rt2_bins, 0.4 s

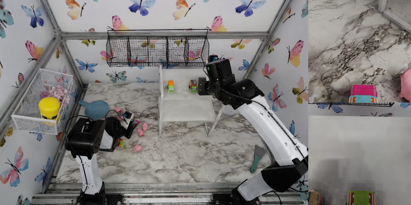R 390 -159 368, 81 0 -59, 1 -100 1, 39. L 401 179 31, 70 -56 -43, -61 -79 2, 23. Camera -126 68 872, 63 -1 -77, -1 -100 1

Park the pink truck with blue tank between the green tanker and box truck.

0 108 140 140 133 126 155 141 108 109 156 139 136 83 203
